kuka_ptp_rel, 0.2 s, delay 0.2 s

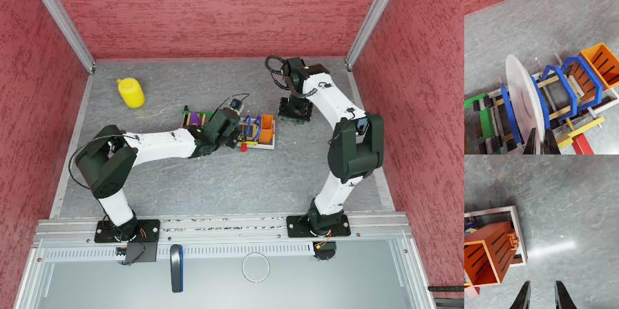R joints 13 98 82 -68 3 28, 327 -235 131, 10 -3 -99, -26 -96 0, 25. L joints -54 100 61 -4 -19 -14, 319 -39 116, 66 -36 -65, -51 -86 -4, 7. Camera -195 -17 917, 46 -2 -89, -3 -100 0

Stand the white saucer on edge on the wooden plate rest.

R: GRIP(25.6)
L: PTP_REL {A1 -0.24, A2 0.59, A3 0.58, A4 -0.56, A5 -0.42, A6 0.12}
L: GRIP(0.0)
